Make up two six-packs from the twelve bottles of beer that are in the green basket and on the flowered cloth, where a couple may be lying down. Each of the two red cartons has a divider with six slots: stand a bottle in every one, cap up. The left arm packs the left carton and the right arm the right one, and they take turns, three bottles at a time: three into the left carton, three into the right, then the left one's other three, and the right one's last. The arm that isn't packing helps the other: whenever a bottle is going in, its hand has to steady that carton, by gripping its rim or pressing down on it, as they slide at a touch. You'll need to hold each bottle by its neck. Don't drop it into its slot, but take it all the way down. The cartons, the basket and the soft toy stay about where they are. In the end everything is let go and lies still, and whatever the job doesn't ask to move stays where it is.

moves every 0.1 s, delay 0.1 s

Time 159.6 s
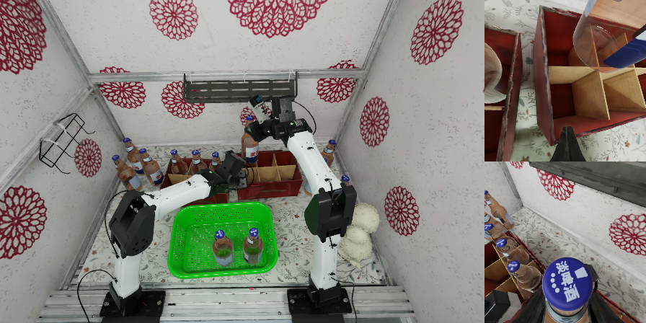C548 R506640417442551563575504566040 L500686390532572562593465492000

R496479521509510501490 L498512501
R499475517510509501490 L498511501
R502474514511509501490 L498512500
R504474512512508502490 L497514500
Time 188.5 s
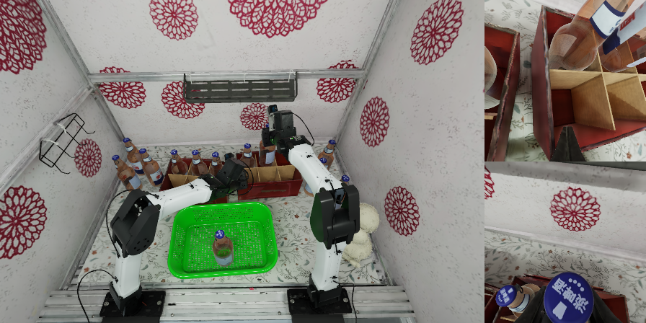C548 R527652425480550584597498524037 L500690392532568566592462494000

R497526513504500501490 L495516493495501505500
R498537511503500500490 L495516493495501505500
R498542509 L495516493495501505500
R498543509 L495516493495501505500
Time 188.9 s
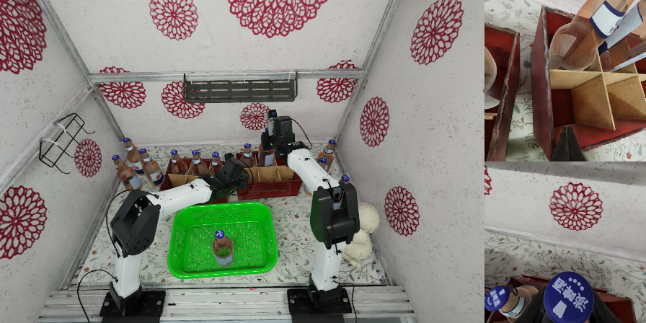C548 R526659426480548585597498524037 L500689392532568566592462494000

R498543509502500500490 L495516493495501505500
R497539509501500500490 L495516493495501505500
R497536509 L495516493495501505500
R497533509 L494516493495501505500
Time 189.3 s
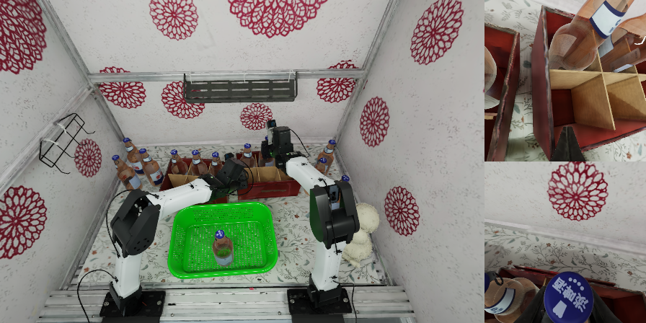C548 R527669425480548585597498524037 L500689392532568566592462494000

R497531508499500500490 L494516493495501505500
R497530508 L495515493495501505500
R497530507498500499490 L495516493495501505500
R499542501493500498490 L495516493495501505500
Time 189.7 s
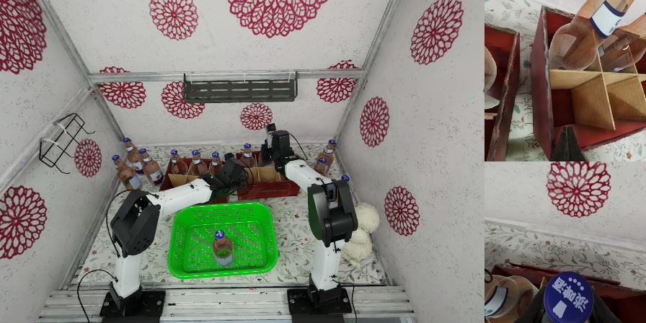C548 R527673426480548585597498524037 L500690392532568566592462494000

R500554495488500497490 L495516493495501505500
R500556494486500496490 L494516493495501505500
R500549494488500497527 L495516493495501505500
R500544494489500497527 L495516493495501505500
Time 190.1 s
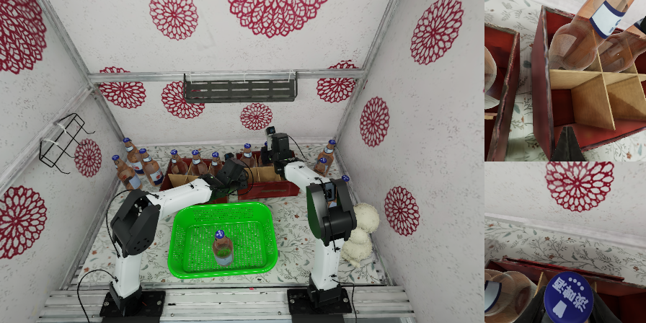C548 R527677425480550584597498524038 L500690392532568566592462494000

R501531491492500498524 L495516493495501505500
R503533481487500497500 L495516493495501505500
R505535475484500496500 L495516493495501505500
R506541472481500495500 L495516493495501505500
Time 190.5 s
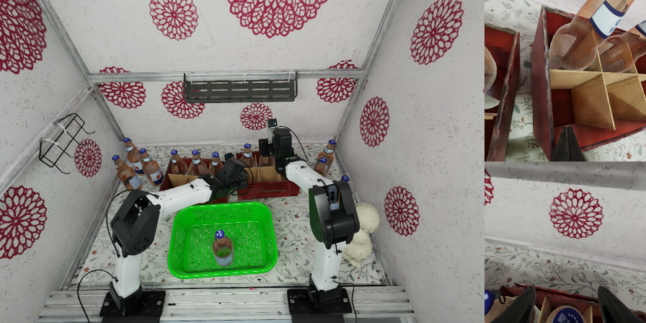C548 R526660428478532592597498524063 L500690392532568566592462494000

R508552465473500493500 L495516493495501505500
R508575470468501492500 L494516493495501505500
R506594476465501491500 L494516493495501505500
R505608484463501491500 L495516493495501505500
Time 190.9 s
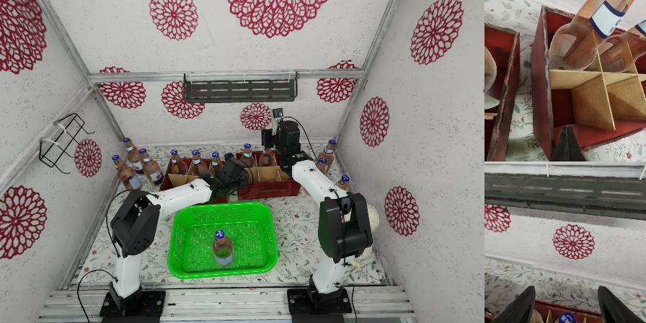C548 R527642422477520595597498524063 L500690392532568566592462494000

R504615487462501491500 L495516493495501505500
R504614487462501491500 L495516493495501505500
R504612487463500491500 L495516493495501505500
R504608488465500491500 L495516493495501505500
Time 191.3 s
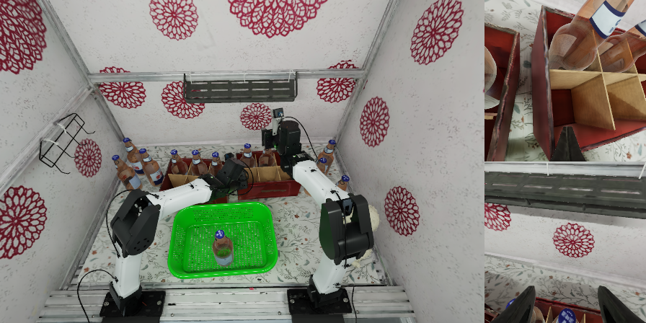C548 R527644422477523595597498524063 L500690392532568566592462494000

R503597488468500492500 L495516493495501505500
R503576488473500494500 L495516493495501505500
R506538477477500495500 L495515493495501505500
R501513463483497496500 L494516493495501505500
